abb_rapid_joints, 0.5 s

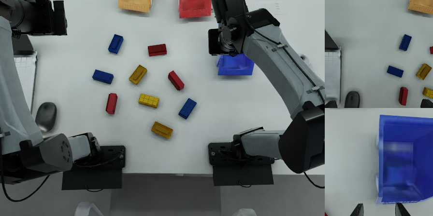R joints 17 78 62 -52 13 14, 304 -175 453, 41 -11 -91, -2 -99 11, 36. L joints 13 77 99 -85 5 10, 272 276 617, 46 2 -89, 2 -100 -1, 92. Camera -82 17 1105, 29 -1 -96, -3 -100 0
T_ROB_R: MoveAbsJ [17.2,78.4,62.2,-52.2,12.9,14.4], vmax, fine, tool0;
T_ROB_R: g_MoveTo 36.4;
T_ROB_L: MoveAbsJ [12.9,77.5,99.3,-85.0,5.0,10.4], vmax, fine, tool0;
T_ROB_L: g_MoveTo 92.2;

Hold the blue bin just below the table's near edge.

T_ROB_R: MoveAbsJ [15.2,85.2,55.5,-37.8,12.9,13.0], vmax, fine, tool0;
T_ROB_R: g_MoveTo 36.2;
